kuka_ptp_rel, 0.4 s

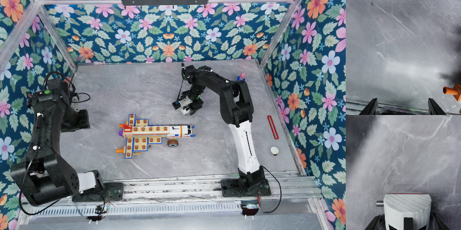R joints 22 136 111 -65 -14 -98, 400 -94 19, -13 21 -97, 86 51 -1, 59. L joints 15 73 66 -74 2 6, 224 365 173, 14 3 -99, 17 -99 -1, 54. Camera -148 10 877, 51 -2 -86, -3 -100 1

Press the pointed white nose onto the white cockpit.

R: PTP_REL {A1 -0.18, A2 -0.05, A3 -0.32, A4 0.24, A5 -0.02, A6 -0.18}
R: GRIP(58.8)
L: GRIP(53.2)
